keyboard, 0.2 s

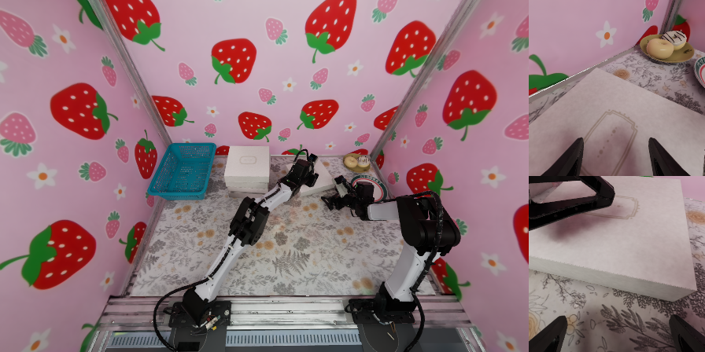R 323 772 521, -45 54 71, 85 2 52, 94. L 232 719 618, 58 42 70, 77 0 -64, 61. Camera 798, 0 77 64, 100 0 0

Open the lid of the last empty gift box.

R> f2 w1 L> d1 f1 w1
